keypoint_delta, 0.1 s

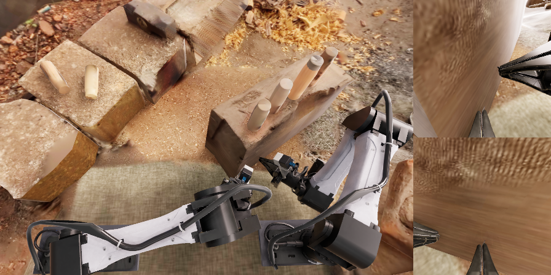R 205 741 206, -76 22 61, 62 -4 78, 0. L 138 750 167, 46 32 83, 87 0 -49, 0. Camera 784, 1 93 37, 100 -1 0

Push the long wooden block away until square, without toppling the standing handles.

R500499499499501500499501500
